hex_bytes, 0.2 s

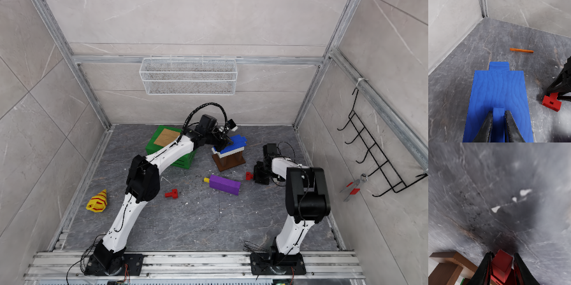R 216 858 511, -20 93 31, -16 28 -95, 23. L 87 727 625, 75 57 33, 40 0 -92, 12. Camera 877, 1 76 65, 100 -1 0

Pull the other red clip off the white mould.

800800800800800800A1F890803792800800800F09
